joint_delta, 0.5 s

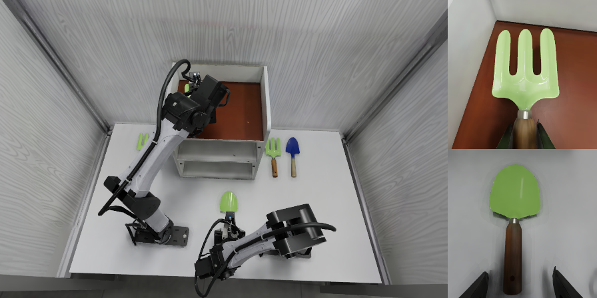R joints 111 94 44 -58 38 113, 30 -26 40, 65 -1 -76, 5 -100 5, 64. L joints -34 91 116 -83 -30 -37, 327 114 364, 67 16 -72, 22 -98 -1, 22. Camera -155 0 976, 50 3 -87, 9 -100 2

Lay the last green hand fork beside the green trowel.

R525465561413493532501 L501518550471499502495
